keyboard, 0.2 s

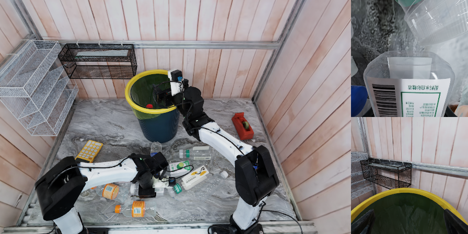R -37 508 600, -54 -9 84, 84 0 54, 90. L -102 854 293, 8 100 3, 4 3 -100, 58. Camera 874, 1 77 64, 100 -1 0

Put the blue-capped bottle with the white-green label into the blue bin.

R> d4 r7 s18 k2 q1 l2 L> a1 r27 w2 i1 q2 l2 x27
